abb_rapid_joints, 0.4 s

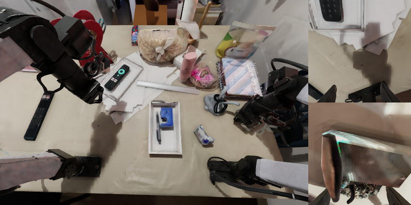R joints -18 88 45 -46 -2 117, 230 -377 15, 4 4 -100, -70 71 -1, 75. L joints -21 86 78 -83 0 10, 232 222 159, -1 1 -100, -51 -86 0, 60. Camera 52 -3 550, 38 2 -92, 3 -100 -1
T_ROB_R: MoveAbsJ [-18.0,88.0,45.4,-46.2,-2.4,117.5], vmax, fine, tool0;
T_ROB_R: g_MoveTo 75.0;
T_ROB_L: MoveAbsJ [-20.8,86.1,77.9,-83.0,0.4,10.3], vmax, fine, tool0;
T_ROB_L: g_MoveTo 59.6;

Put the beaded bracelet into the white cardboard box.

T_ROB_R: MoveAbsJ [-17.8,88.0,45.3,-46.3,-2.1,117.5], vmax, fine, tool0;
T_ROB_R: g_MoveTo 70.5;
T_ROB_L: g_MoveTo 60.4;
